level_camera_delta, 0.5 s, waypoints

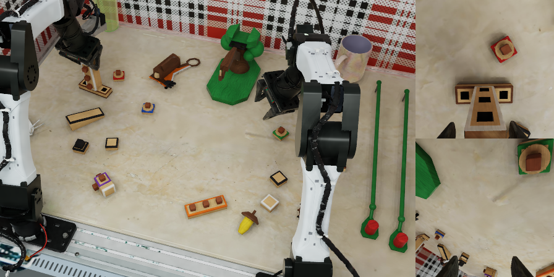R 141 837 794, -43 89 17, 38 35 -86, 50. L -321 850 971, 11 97 22, 90 0 -44, 53. Camera 952, 0 77 64, 100 0 0

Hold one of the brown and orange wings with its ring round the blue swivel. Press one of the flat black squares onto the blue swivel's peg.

R629520550551447430501 L525464411489479502501
